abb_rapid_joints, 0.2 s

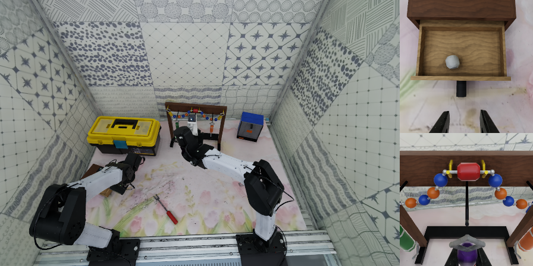R joints 44 107 83 -2 49 21, 452 -31 248, 94 -11 -31, -11 -99 0, 16. L joints -13 86 45 -42 -35 -82, 264 340 60, 19 52 -83, 94 -33 1, 32. Camera -97 -28 876, 64 -4 -77, -4 -100 2
T_ROB_R: MoveAbsJ [44.4,107.2,82.6,-2.4,48.7,20.7], vmax, fine, tool0;
T_ROB_R: g_MoveTo 16.4;
T_ROB_L: MoveAbsJ [-12.9,86.4,44.6,-42.4,-35.1,-82.5], vmax, fine, tool0;
T_ROB_L: g_MoveTo 32.2;

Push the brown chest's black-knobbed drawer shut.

T_ROB_R: g_MoveTo 0.2;
T_ROB_L: MoveAbsJ [-12.7,86.3,44.4,-42.6,-36.6,-82.3], vmax, fine, tool0;
T_ROB_L: g_MoveTo 33.2;
